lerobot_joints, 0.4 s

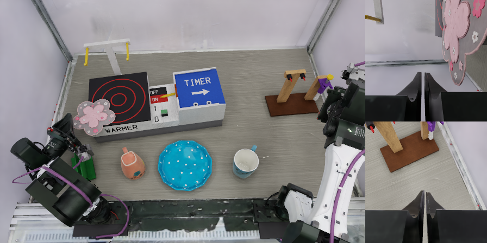R joints -26 49 59 -43 -3 -2, 242 -415 262, 79 -33 -52, -38 -93 1, 0. L joints 53 70 18 29 80 113, 285 414 169, 88 -47 -6, -6 2 -100, 3. Camera -193 7 938, 51 2 -86, -1 -100 -3
{"right_j1.pos": -26.4, "right_j2.pos": 48.7, "right_j3.pos": 59.3, "right_j4.pos": -42.7, "right_j5.pos": -3.1, "right_j6.pos": -2.2, "right_grip.pos": 0, "left_j1.pos": 52.6, "left_j2.pos": 70.2, "left_j3.pos": 17.5, "left_j4.pos": 28.8, "left_j5.pos": 79.7, "left_j6.pos": 112.7, "left_grip.pos": 3}

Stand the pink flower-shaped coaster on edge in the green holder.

{"right_j1.pos": -26.0, "right_j2.pos": 49.0, "right_j3.pos": 59.4, "right_j4.pos": -42.7, "right_j5.pos": -3.1, "right_j6.pos": -2.2, "right_grip.pos": 0, "left_j1.pos": 56.2, "left_j2.pos": 78.1, "left_j3.pos": 16.3, "left_j4.pos": 40.7, "left_j5.pos": 79.5, "left_j6.pos": 111.1, "left_grip.pos": 32}
